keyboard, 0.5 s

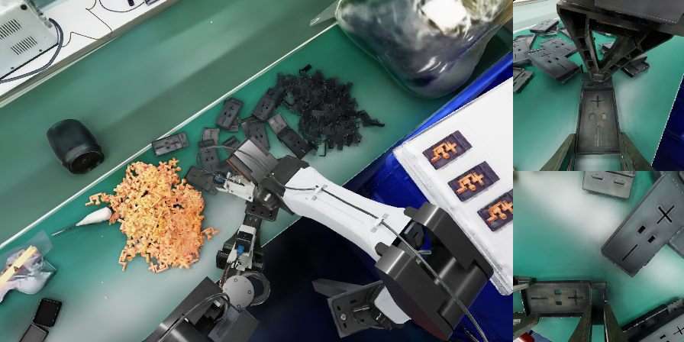R 3 747 148, -19 98 6, 27 -1 96, 13. L -19 768 74, 24 40 89, 97 -1 -26, 41. Camera 779, 0 96 28, 100 0 0

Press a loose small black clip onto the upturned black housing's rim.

R> f5 x5 L> x10
